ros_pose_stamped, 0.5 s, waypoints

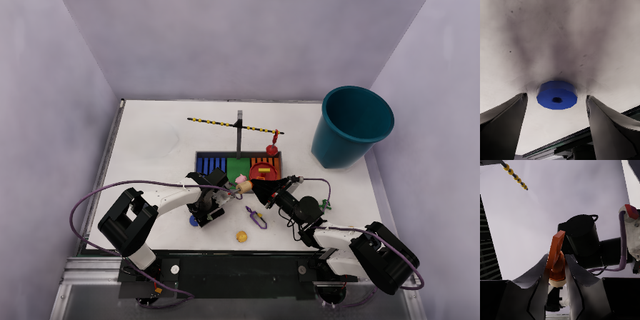R 242 -48 205, 70 71 6, -22 30 -93, 15. L 184 155 20, 1 1 -100, -82 -57 -1, 66. Camera -116 20 987, 49 -2 -87, 0 -100 2
right_pose: {position: {x: 0.2417, y: -0.0478, z: 0.2046}, orientation: {x: -0.574, y: 0.376, z: -0.145, w: 0.713}}
right_gripper: {position: 0.0149}
left_pose: {position: {x: 0.1844, y: 0.1552, z: 0.0201}, orientation: {x: -0.886, y: 0.463, z: -0.001, w: 0.004}}
left_gripper: {position: 0.0657}

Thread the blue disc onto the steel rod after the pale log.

right_pose: {position: {x: 0.2417, y: -0.0478, z: 0.2047}, orientation: {x: -0.573, y: 0.375, z: -0.145, w: 0.714}}
right_gripper: {position: 0.0000}
left_pose: {position: {x: 0.1834, y: 0.1562, z: 0.0162}, orientation: {x: -0.886, y: 0.464, z: 0.007, w: 0.006}}
left_gripper: {position: 0.0624}
